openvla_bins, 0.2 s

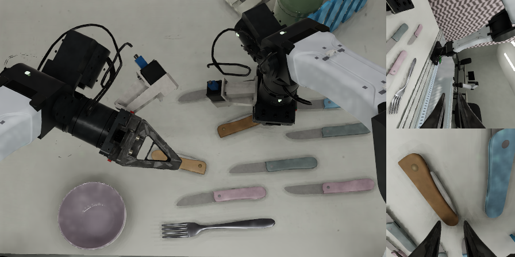R 136 -28 890, 1 32 95, 7 -94 32, 35. L -29 46 680, 90 44 5, 8 -6 -99, 20. Camera 853, -1 -32 -95

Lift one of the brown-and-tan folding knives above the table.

128 128 128 128 128 128 97 128 128 128 128 128 128 54
